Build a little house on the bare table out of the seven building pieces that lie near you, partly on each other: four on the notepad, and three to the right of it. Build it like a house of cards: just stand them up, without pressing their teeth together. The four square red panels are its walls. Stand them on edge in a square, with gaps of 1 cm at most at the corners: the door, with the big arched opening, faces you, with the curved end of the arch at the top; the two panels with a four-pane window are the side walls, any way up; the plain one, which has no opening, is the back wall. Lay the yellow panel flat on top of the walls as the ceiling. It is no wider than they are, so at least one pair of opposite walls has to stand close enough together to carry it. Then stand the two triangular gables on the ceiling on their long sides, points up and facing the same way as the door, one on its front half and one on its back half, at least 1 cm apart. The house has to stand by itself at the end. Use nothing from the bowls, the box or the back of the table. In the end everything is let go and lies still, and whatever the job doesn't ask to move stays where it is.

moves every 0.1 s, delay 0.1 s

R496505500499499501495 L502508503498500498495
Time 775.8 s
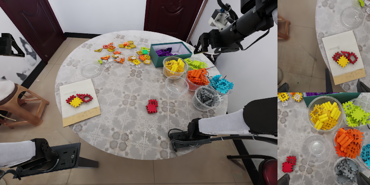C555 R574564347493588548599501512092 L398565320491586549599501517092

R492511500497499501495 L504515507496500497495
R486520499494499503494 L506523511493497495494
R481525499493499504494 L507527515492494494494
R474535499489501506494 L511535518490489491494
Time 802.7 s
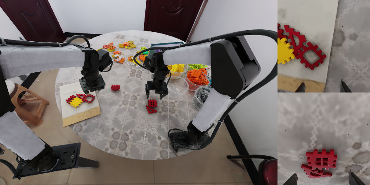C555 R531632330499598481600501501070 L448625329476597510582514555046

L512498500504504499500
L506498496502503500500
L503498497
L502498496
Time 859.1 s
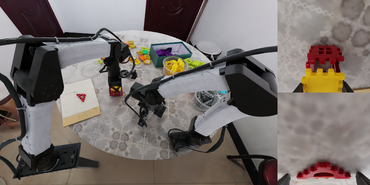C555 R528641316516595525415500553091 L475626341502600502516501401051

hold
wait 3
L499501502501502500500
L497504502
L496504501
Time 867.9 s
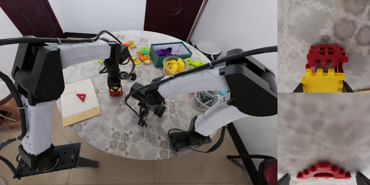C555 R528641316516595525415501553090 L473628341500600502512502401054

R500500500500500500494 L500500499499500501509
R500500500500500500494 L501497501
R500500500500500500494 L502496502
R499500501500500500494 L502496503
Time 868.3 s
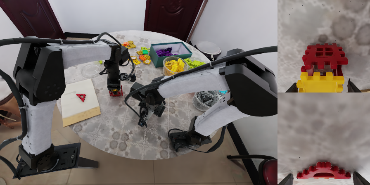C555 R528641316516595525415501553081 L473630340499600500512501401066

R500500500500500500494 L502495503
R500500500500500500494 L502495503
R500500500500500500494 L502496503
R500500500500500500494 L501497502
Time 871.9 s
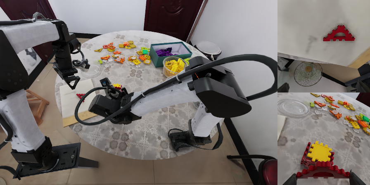C555 R477614329480541589592475531071 L416615333483596477573497432092

R503506523505516523500 L498502497
R504509518503510514500
R505509513501506507500
R506506509500504503500
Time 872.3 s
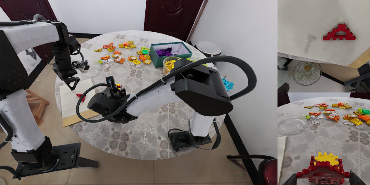C555 R474615334482533593598498519071 L416616332482595476574497433092

R505503507500504502500
R505501506500503502500
R504501505500503502500
R504501505501503501500
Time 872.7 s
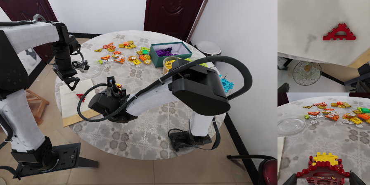C555 R475616334483533593598499518071 L416616332482595476574497433092

R504500505501503501500
R504500504
R503499503
R502499502
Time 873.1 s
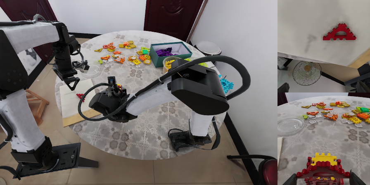C555 R476617335484533593599500517071 L416616332482595476574497433092

hold
hold
hold
hold
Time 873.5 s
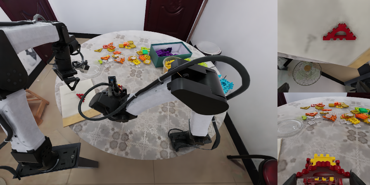C555 R476617336485532593599500516071 L416616332482595476574497433092

R495495506500500502500
R490491511501500504500
R489492518501500504500
R488495521
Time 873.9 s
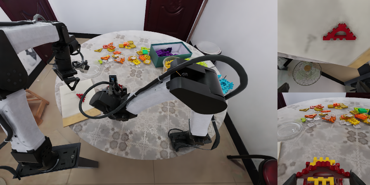C555 R476616338486531594599503514071 L416616332482595476574497433092

R488499522
R487503521500497499500
R487505514500497499500
R487506509499496499500
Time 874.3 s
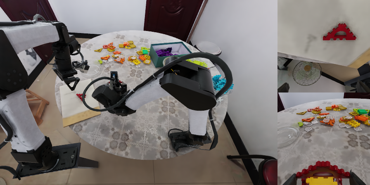C555 R476618346488529595599505511071 L416616332482595476574497433092

R487504505499496499500
R487502503499496500500
R490501501499497500500
R492501500499497500500
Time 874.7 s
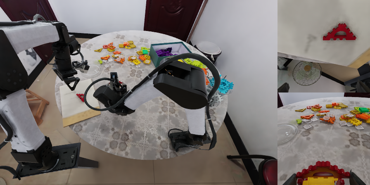C555 R475621347488530595599503512071 L416616332482595476574497433092

R493501500499497500500
R495503499499497499500
R497505498499497498500
R498505498499497498500
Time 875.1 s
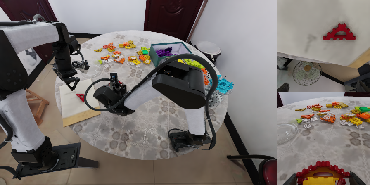C555 R475622347488530595599503512071 L416616332482595476574497433092

R498505498499497497500
R498505498498497497500
R498504499498497497500
R497503499499497498500
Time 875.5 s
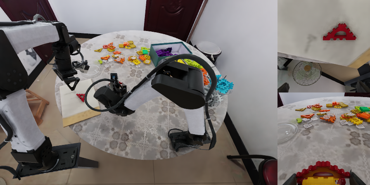C555 R475623347488530595599503512071 L416616332482595476574497433092

R497503498499497498500
R498503498499498498500
R498502499
R499501499
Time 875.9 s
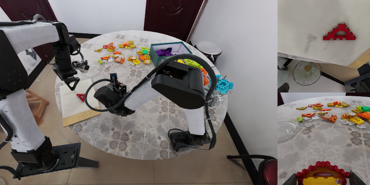C555 R475623347486531594599502514071 L416616332482595476574497433092

hold
hold
hold
R500501500
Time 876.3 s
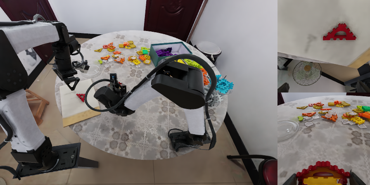C555 R475623347486531594599502514071 L416616332482595476574497433092

R500503500500500499500
R500504500
R500504499
hold
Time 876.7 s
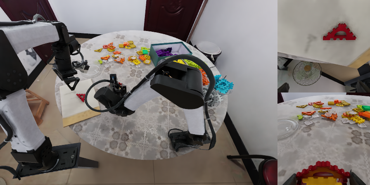C555 R475625347486532594599500514071 L416616332482595476574497433092

hold
hold
hold
R500501500500500500516
R500501500500500500516
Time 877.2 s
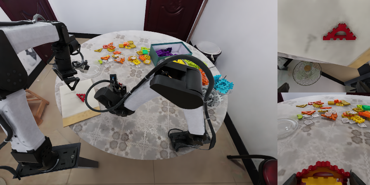C555 R475625347486532594599500514074 L416616332482595476574497433092

R500500500500500500508
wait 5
R499489500500500503500
R498478500501500505500
R497470501502500507505
R497462501503500509505
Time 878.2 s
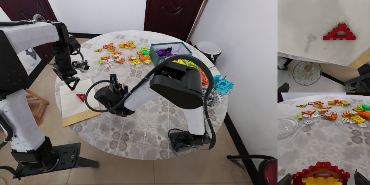C555 R475625347486532594599500514087 L416616332482595476574497433092

R496453501503500512500
R497449501504500513500
R501453496502499508500 L505499500501502500500
R505458491499498503500 L510498499502503500500
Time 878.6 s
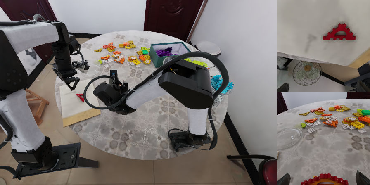C555 R474616347484529594599507514090 L416616332482595476574497433092

R524467499494497496500 L515505497502502499500
R538471508490496494500 L520512495501501498500
R552472517485493493500 L525521491
R560472524481491493500 L529526489
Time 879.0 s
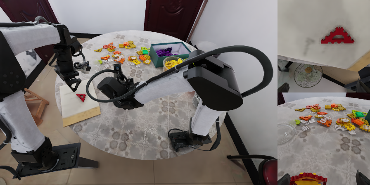C555 R484610347487539591599496516090 L418618331482596479573499432092

R562475517478488495500 L526527489497500499500
R559480508477485497500 L522528490496499499500
R552486496478483500500 L510522494497498500500
R545489489479482502500 L501519496497497501500
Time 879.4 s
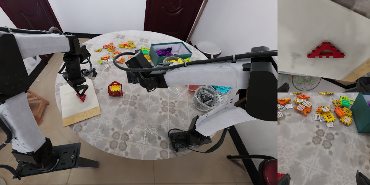C555 R510605354489562578597490521090 L424625329482596479573499431092

R533489485483483504500 L499514497497498501500
R524489484487485506500 L500512497496499501500
R509486490493487507500 L501510497496499501500
R500484497497489507500 L502510497496499501500
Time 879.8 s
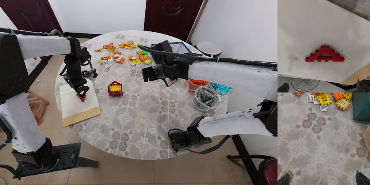C555 R525603352482575563594496533090 L425627329482596479573499432092

R495486499499492506500 L502510498496499500500
R495485499500495505500 L502510498497499500500
R495484500502497504500 L502508499
R496483501502498504500 L502505499
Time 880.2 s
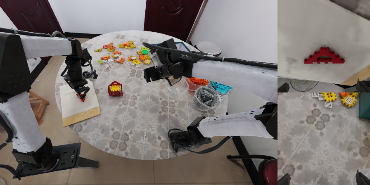C555 R525604351477578559592499538090 L425628328482596477574498433092

R497483502503499504500 L501503499
R497482502503499504500
R497482503503499504500
R498485503503500503500
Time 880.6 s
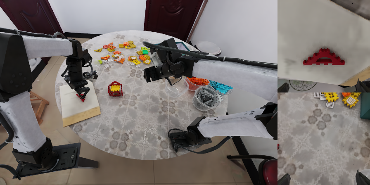C555 R524602351475577559592500539090 L425629328482595476574498433092

R499493501
hold
hold
hold
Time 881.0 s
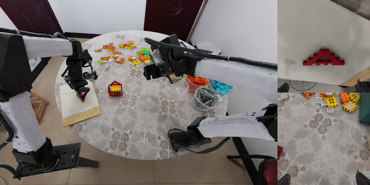C555 R524600351473575560592501540090 L425629328482595476574498433092

L500492504502499497495
L499484507504498495495
L505481510506499489494
L510478513508500484494
L520476513510503476494
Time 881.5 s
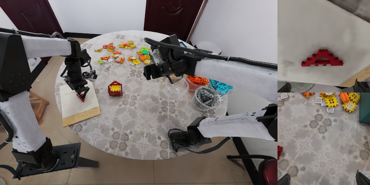C555 R524600351473575560592501540090 L425629328487596475576494435085

L527475513512505470500
L534475516515507463500
L538476515516509458500
L540478515518511456500
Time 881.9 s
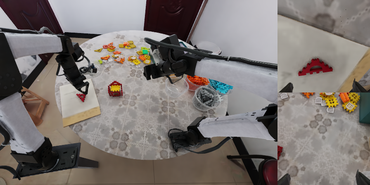C555 R524600351473575560592501540090 L432626332515598486571480433081

L541476516521513456500
L540474516525514457500
L538472515528514458500
L534472512530514459500
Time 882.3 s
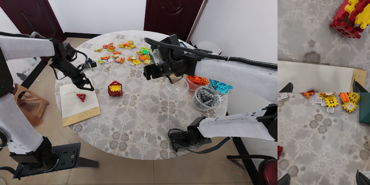C555 R524600351473575560592501540090 L442626339552585502554469422081

L530472510531513460500
L526479503529513462500
L524485498527513464500
L521489492524512468500
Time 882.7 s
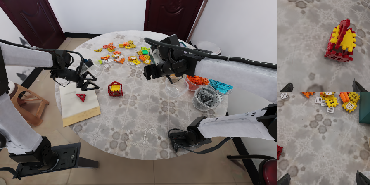C555 R524600351473575560592501540090 L451626344580557518535480409081

L518494487521511472500
L518497482515510477500
L520498481510510482500
L517499484504508487500
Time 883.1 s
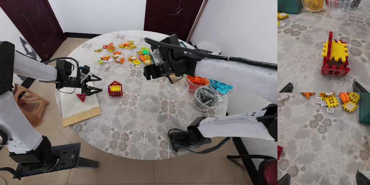C555 R524600351473575560592501540090 L457628343594528521522499402081

L514500488501506490500
L511499492499504493500
L509499493497503495500
L506498495497502497500
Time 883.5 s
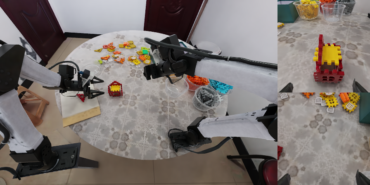C555 R524600351473575560592501540090 L460629341596522518519500402081

L504497496498502497500
L504497497499502498500
L504497497
L503497498
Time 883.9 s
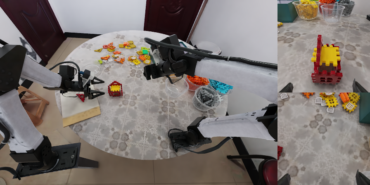C555 R524600351473575560592501539090 L460629340596522518519498402081

L502497498
L501498499
L501498500
hold
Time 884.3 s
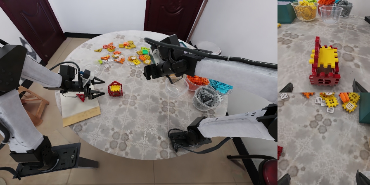C555 R524600351473575560592501539090 L461628339596520516517497402081

hold
hold
L500499502
L500499502
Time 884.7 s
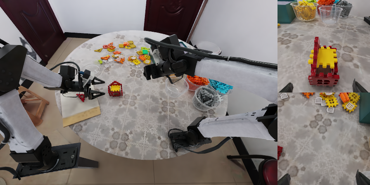C555 R524600351473575560592501539090 L461628339597520516517496402081

L500499502
L500499502
L500499502
L503504503
L507509505502500502500
L506509503
L505511502
L504511503499499501500
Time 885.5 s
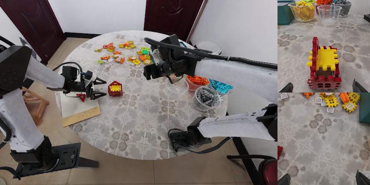C555 R524600351473575560592501539090 L463630340597520515515501401081

L504511501497499501500
L504510500496499501500
L505508502497498501500
L504507502498498501500
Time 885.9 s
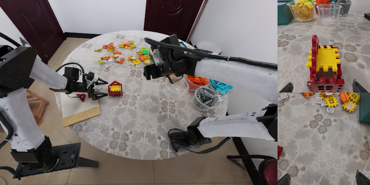C555 R524600351473575560592501539090 L465632341597520514514502401081

L503508499496498501500
L503508498495498502500
L503506497495498501500
L503505496496499500500
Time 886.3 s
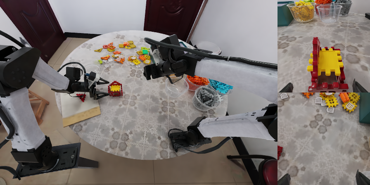C555 R524600351473575560592501539090 L467632341597519514514503401081

L501505496495499500500
L499507495495499500500
L499506495495499500500
L499506495496499500500
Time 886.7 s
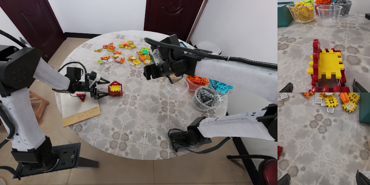C555 R524600351473575560592501539090 L467632342597519514514503401081

L499505496496499501500
L499505496496499501500
L499503497
L499502499
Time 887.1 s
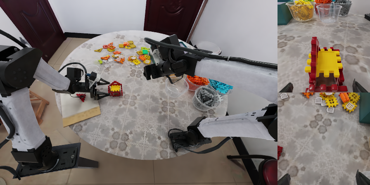C555 R524600351473575560592501539090 L467632341597519514514500401081

hold
hold
hold
hold
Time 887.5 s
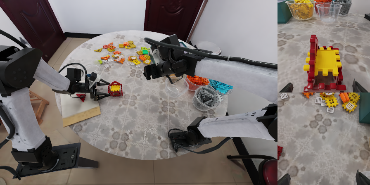C555 R524600351473575560592501539090 L467633340597520514514499401081

hold
hold
L500499500501500500495
L500499500501500499495
L500499500501500499494
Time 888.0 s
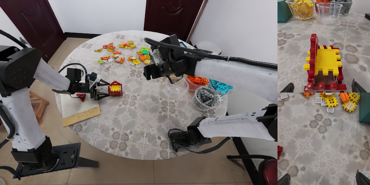C555 R524600351473575560592501539090 L467633340597520514515499401077

L500499500500500500494
L500500499500500500494
L500499500501500500494
L500499500501500500494
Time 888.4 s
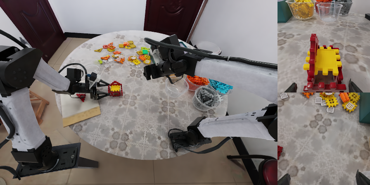C555 R524600351473575560592501539090 L467633340597520514515498401068

L500499501501500500494
L500499501501500500494
L500499500501500500494
L500499500501500500494
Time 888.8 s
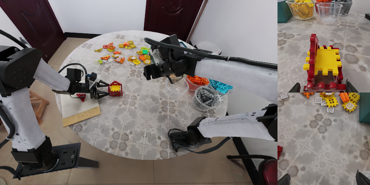C555 R524600351473575560592501539090 L467633340597520514515499401059

L500499500500500500494
L500499500500500500494
L500499501500500500494
L500499501500500500494
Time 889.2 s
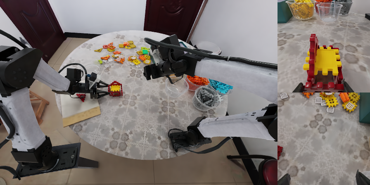C555 R524600351473575560592501539090 L467633340597520514515499401051

L500499500500500500495
L500499501500500500495
L500499500500500500507
hold
